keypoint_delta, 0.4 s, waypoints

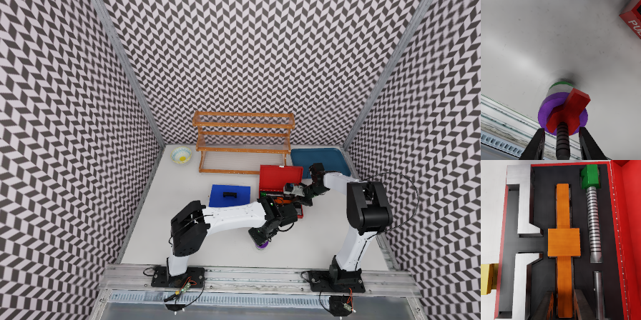R 241 866 464, -57 82 4, 7 0 100, 22. L 73 809 271, -4 100 5, 83 0 56, 34. Camera 908, -1 77 64, 100 1 0

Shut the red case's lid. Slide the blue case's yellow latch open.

R502449509510506501509507492 L492461502501499501506501509
